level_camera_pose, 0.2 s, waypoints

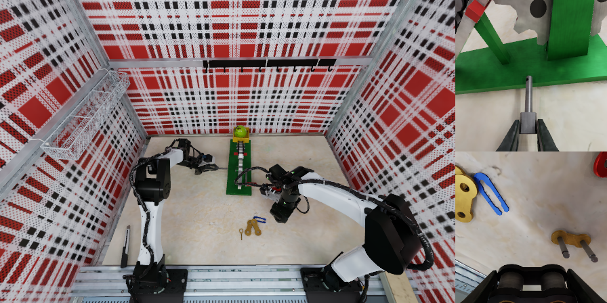R 218 723 270, 4 100 -7, 67 3 74, 71. L -79 758 524, 87 48 7, -6 25 -97, 18. Camera 806, -1 77 64, 100 1 0
R554681318504600493567503574071 L480690381587548507494525403018

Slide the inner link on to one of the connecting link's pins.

R557681321501600499574500567056 L480690381587548507494525403003
